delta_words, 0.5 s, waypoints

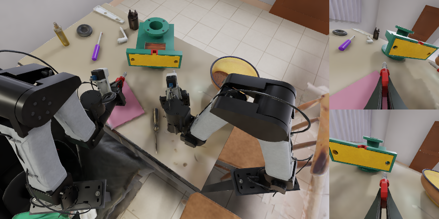R 58 524 386, 1 8 100, 98 -22 1, 10. L -152 535 391, 24 18 95, 94 -28 -18, 10. Camera 605, 4 89 46, 100 -4 0

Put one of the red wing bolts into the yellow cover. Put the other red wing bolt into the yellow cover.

R right 6 up 22 away 2 tipaway 4 tipright 17 close 10 L right 34 up 18 near 10 tipaway 1 ccw 15 tipright 8 close 10
